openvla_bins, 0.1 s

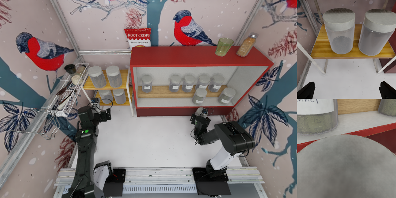R 395 125 924, 40 -49 77, 91 30 -28, 80. L -291 66 764, -1 -40 92, 100 -1 1, 92. Camera 883, 0 -65 -76

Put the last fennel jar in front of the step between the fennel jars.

129 128 127 127 127 126 205 128 128 128 128 128 128 255
